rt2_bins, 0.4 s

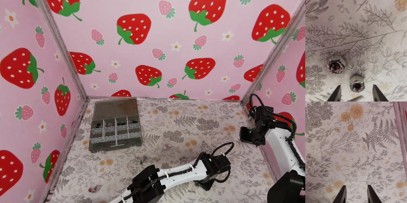R 357 -394 161, 31 -8 -95, -25 -97 0, 31. L 188 -166 36, 7 -7 -100, -61 -79 2, 46. Camera -55 53 890, 67 2 -75, 3 -100 0

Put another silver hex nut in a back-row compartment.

0 128 128 128 128 128 128 171 129 129 127 128 127 129 129
